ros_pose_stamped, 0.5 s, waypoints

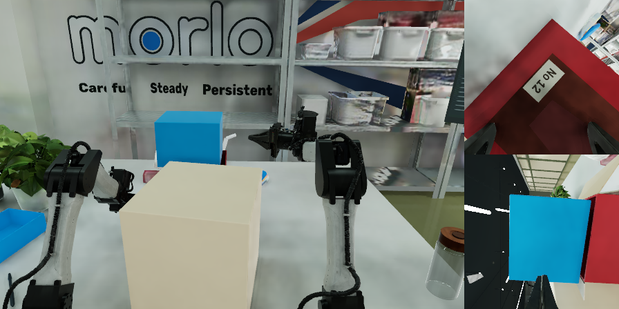R 499 -134 342, 29 96 1, 7 -2 -100, 0. L 503 166 75, 38 -86 -34, 68 1 73, 94. Camera -493 -81 638, 94 1 -34, 2 -100 1
right_pose: {position: {x: 0.4986, y: -0.1340, z: 0.3421}, orientation: {x: -0.700, y: 0.078, z: -0.131, w: 0.697}}
right_gripper: {position: 0.0000}
left_pose: {position: {x: 0.5033, y: 0.1657, z: 0.0753}, orientation: {x: 0.701, y: 0.425, z: -0.073, w: 0.568}}
left_gripper: {position: 0.0936}

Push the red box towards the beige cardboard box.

right_pose: {position: {x: 0.5099, y: -0.1353, z: 0.3432}, orientation: {x: -0.692, y: 0.096, z: -0.146, w: 0.701}}
left_pose: {position: {x: 0.5126, y: 0.1059, z: 0.0828}, orientation: {x: 0.708, y: 0.398, z: -0.078, w: 0.578}}
left_gripper: {position: 0.0940}
